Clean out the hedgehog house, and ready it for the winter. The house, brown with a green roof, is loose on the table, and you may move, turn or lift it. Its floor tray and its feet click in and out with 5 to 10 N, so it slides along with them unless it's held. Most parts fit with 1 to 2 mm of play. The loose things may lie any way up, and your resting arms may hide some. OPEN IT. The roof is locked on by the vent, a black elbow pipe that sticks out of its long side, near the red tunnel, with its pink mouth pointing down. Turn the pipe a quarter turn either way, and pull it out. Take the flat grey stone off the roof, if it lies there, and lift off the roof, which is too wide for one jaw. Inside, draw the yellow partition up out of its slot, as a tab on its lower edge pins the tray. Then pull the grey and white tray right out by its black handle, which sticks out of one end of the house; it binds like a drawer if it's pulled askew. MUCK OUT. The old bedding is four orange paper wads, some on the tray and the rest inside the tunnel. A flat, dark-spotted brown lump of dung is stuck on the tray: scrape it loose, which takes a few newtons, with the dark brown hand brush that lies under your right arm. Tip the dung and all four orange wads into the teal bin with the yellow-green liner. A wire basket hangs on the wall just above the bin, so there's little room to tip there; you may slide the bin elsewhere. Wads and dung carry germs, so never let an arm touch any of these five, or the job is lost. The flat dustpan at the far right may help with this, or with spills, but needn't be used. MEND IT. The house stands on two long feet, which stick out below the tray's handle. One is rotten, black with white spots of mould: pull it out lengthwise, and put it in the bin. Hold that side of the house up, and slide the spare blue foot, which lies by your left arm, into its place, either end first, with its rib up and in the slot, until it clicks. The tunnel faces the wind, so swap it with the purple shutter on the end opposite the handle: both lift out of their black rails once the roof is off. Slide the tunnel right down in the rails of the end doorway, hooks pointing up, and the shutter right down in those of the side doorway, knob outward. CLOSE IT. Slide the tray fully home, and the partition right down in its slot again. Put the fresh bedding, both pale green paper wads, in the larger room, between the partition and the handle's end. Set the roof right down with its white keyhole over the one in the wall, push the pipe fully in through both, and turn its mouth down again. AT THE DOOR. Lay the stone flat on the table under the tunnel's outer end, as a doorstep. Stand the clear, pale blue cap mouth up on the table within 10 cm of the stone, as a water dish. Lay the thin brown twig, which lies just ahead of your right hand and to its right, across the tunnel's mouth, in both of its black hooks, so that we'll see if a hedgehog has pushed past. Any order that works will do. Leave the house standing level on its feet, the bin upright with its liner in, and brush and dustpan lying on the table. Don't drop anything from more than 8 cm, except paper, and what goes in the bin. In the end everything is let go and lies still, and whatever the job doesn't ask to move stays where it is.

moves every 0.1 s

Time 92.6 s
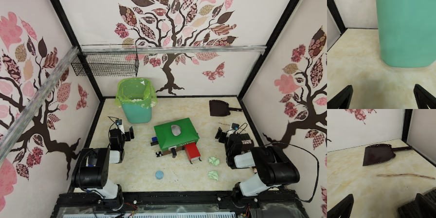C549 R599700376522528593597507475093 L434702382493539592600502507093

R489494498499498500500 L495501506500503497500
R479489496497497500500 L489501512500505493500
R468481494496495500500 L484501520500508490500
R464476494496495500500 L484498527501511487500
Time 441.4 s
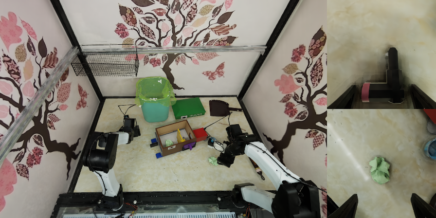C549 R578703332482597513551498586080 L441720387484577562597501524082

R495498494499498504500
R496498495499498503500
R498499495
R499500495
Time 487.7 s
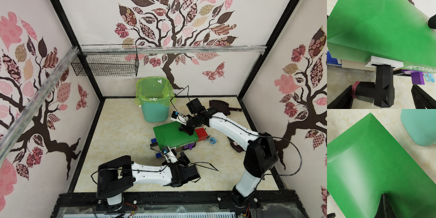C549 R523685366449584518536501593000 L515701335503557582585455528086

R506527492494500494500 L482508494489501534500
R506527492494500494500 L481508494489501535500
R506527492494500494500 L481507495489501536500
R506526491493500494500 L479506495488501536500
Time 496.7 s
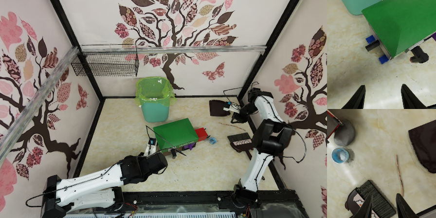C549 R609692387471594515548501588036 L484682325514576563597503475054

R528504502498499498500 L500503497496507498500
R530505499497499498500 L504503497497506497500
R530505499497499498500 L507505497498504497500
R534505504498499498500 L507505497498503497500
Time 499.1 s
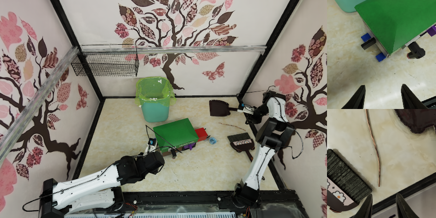C549 R636702391479597514550499586036 L485683324520578560595499470054

R498502498
R499501498
R499500499
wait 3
R499508498498502497500
R499516497496503494500
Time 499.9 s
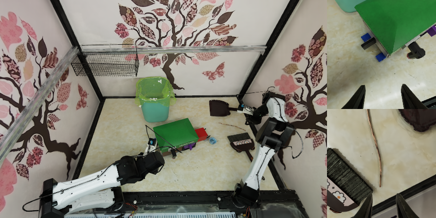C549 R636705390479597511550501586036 L485683324520578560595499470054

R500526496495504490500
R500522502497505487500
R502510507500504487500
R505501511504504489500
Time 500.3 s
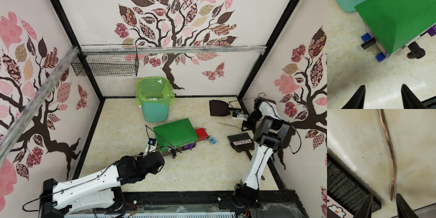C549 R634716387486599500552507585036 L485683324520578560595499470054

R507498511505504490500
R506497508505504493500
R505495509505503494500
R503494511506502496500
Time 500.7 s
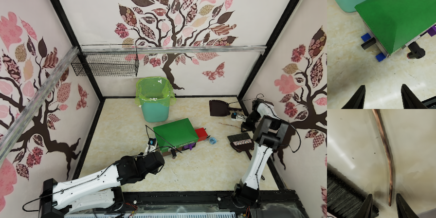C549 R635720387491600500554505584036 L485683324520578560595499470054

R502495510506501496500
R501495508505501497500
R500495508505501497500
R500497507504501498500
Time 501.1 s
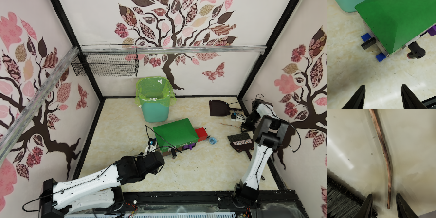C549 R636721387491600501554504584036 L485683324520578560595499470054

R499499507504501498500
R499501507504501498500
R499501507504501498500
R499501507503501498500
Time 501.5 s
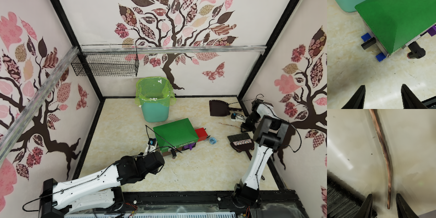C549 R636721387492600502554503584036 L485683324520578560595499470054

R500501507503501499500
R500501506503501499500
R499501507503501499500
R499501507503501499500
R499501506503501499500
R500501507503501499500
R499501506503501499464
R499501507503501499464
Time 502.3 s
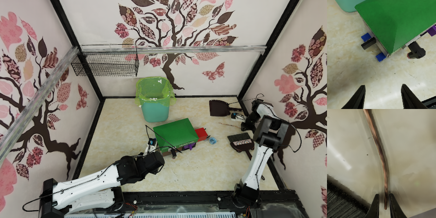C549 R636721388493600504554500584012 L485683324520578560595499470054

R498501504502501499484
R497500502501501500494
R497501501500501500494
R497501500500501500494
R496488500
R496476500
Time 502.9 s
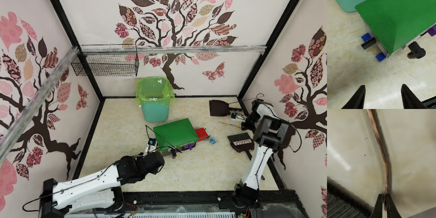C549 R636721388493600504555500584008 L485683324519578560595499470054

R484462495500507500494
R472448492501513500494
R463448489503518499494
R458453485503520499494
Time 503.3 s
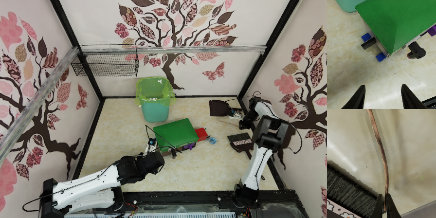C549 R627713385493600502562503578008 L485683324519578560595499470054

R463465484503521499494
R466475486503521499494
R467478487503522499494
R465476488505522498494
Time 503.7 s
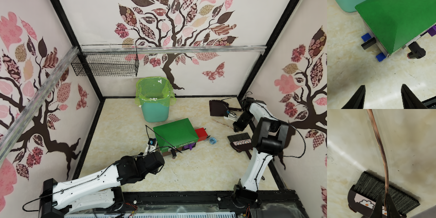C549 R614709377492600499575506566008 L485683324519578560595499470054

R476476496507517498494
R476475496507516498494
R474476495507517498494
R468477490506519498494
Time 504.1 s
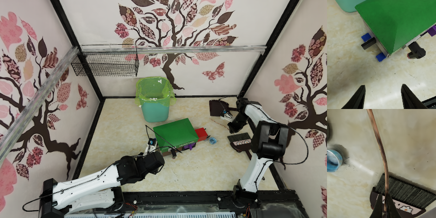C549 R605706373494600500583505555008 L485683324519578560595499470054

R473478494507514498494
R474478495507516499494
R473480493507518499494
R467481488506520499494
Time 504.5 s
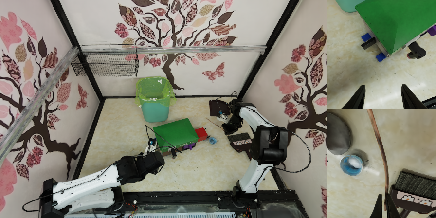C549 R597703369496600501589503546008 L485683324519578560595499470054

R473482493507515499494
R473480494507517500494
R472481493507519500494
R469481491506521500494
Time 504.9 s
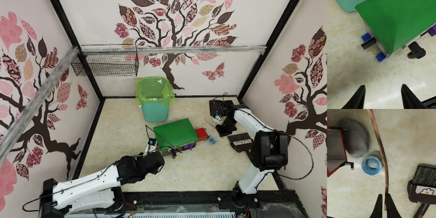C549 R585700363497600502595502532008 L485683324519578560595499470054

R475483494506516500494
R480484495506516500494
R485487494505516500494
R485487494505515500494
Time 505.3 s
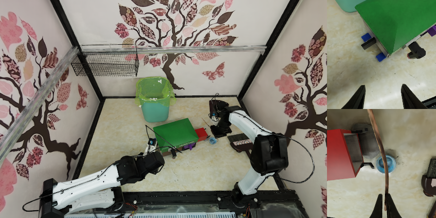C549 R577699361499600503598501520008 L485683324519578560595499470054

R484486495505513500494
R488486497505511500494
R492487499505509500494
R494490499505508500494
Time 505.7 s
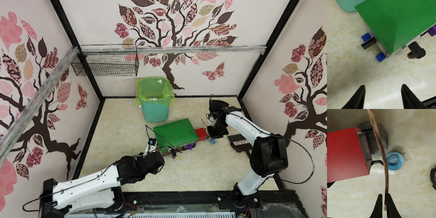C549 R573698359499600504599500512008 L485683324519578560595499470054

R495492500505507500494
R494494500505506500494
R493494501506506501494
R494493503506505501494
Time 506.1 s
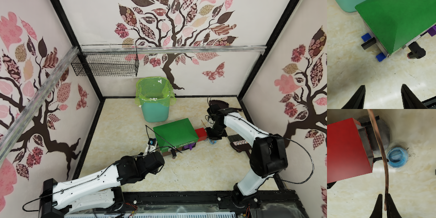C549 R571700356501600501600499507008 L485683324519578560595499470054

R496491506507504501494
R497489509508503501494
R498489509508502501494
R498489508508501501494
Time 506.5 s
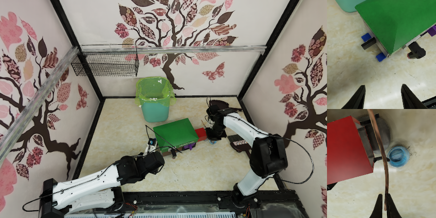C549 R571700356501600502600499505008 L485683324519578560595499470054

R498489508507501501494
R498490507506501501494
R499494505504501501494
R499497504
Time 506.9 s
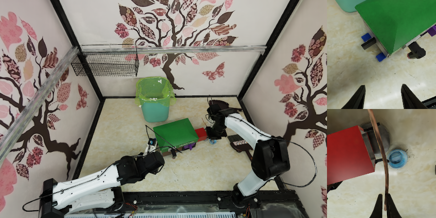C549 R571698358500600507600500504008 L485683324519578560595499470054

R499498503
R499499502
hold
hold
R497506500
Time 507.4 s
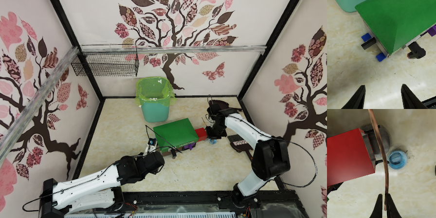C549 R570697358500600508600500504008 L485683324519578560595499470054

R494513500
R495513499
R497516498
R498517499
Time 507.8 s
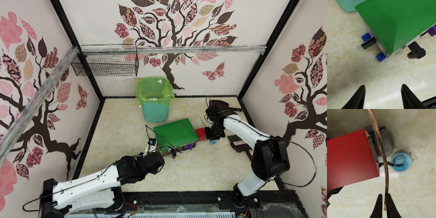C549 R569700358499600510600500504008 L485683324519578560595499470054

R499516498
R499517498
R500517498
R500520498
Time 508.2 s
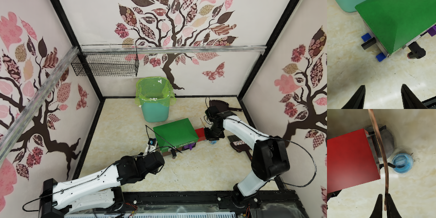C549 R569701358499599510600500504008 L485683324519578560595499470054

R500522498
R500525498497499499494
R500527498496499499494
R500526498496499500494
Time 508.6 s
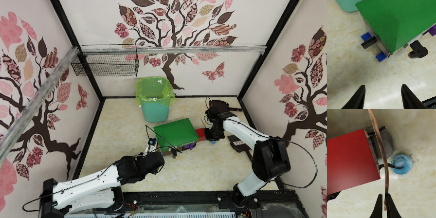C549 R569702359500599512600500504008 L485683324519578560595499470054

R499525497496499500494
R498523497495499500494
R498522496495499501494
R498522495494499501494
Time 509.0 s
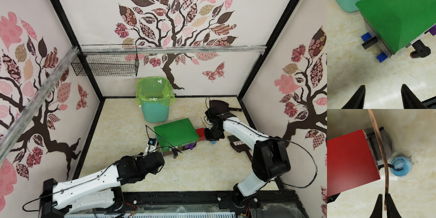C549 R569702359501599514600499504008 L485683324519578560595499470054

R498522495494499501494
R498522494494499501494
R498522494494499500494
R498522494494499500494
R498522494494499500494
R498522494493499501494
R498518493493499501494
R498515493493499501494
R498511493493499500494
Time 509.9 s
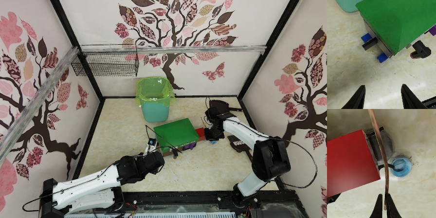C549 R569702359500599514600499504008 L485683324519578560595499470054

R499508493494499500494
R499504493494499500494
R499503494494499500494
R501501494494499500494
